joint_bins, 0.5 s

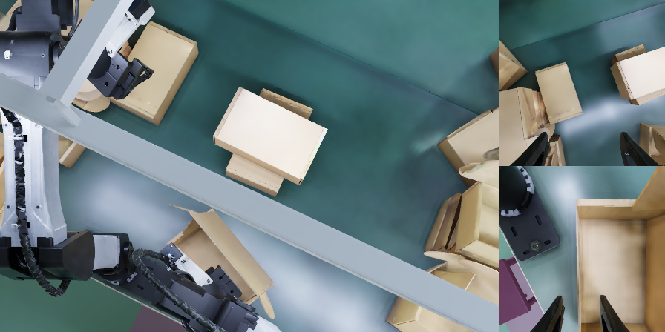R joints 88 79 49 -39 9 20, 38 66 83, 17 35 -92, 91 -40 1, 36. L joints 25 84 102 -83 23 39, 303 301 305, 52 -19 -84, -33 -94 1, 69. Camera 60 -22 1063, 22 10 -97, 43 -90 0

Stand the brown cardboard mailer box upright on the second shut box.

127 135 115 148 128 127 101 128 128 128 128 128 128 186
